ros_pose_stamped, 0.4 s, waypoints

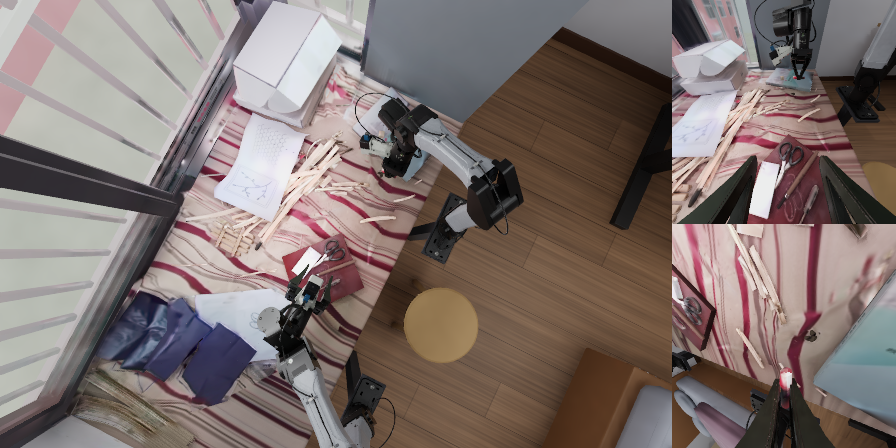R 242 -362 93, 2 39 -92, 0 -92 -39, 11. L 292 -19 185, 0 -92 -38, -100 1 -1, 65. Camera 284 -99 1127, 3 -6 -100, -89 -45 0
right_pose: {position: {x: 0.2422, y: -0.3618, z: 0.0933}, orientation: {x: -0.980, y: 0.002, z: -0.010, w: 0.199}}
right_gripper: {position: 0.0111}
left_pose: {position: {x: 0.2920, y: -0.0193, z: 0.1850}, orientation: {x: 0.585, y: -0.591, z: 0.394, w: 0.392}}
left_gripper: {position: 0.0650}

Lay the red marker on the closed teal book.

right_pose: {position: {x: 0.2199, y: -0.4736, z: 0.0533}, orientation: {x: -1.000, y: -0.029, z: 0.000, w: 0.008}}
right_gripper: {position: 0.0000}
left_pose: {position: {x: 0.2911, y: -0.0187, z: 0.1851}, orientation: {x: 0.589, y: -0.588, z: 0.395, w: 0.390}}
left_gripper: {position: 0.0653}
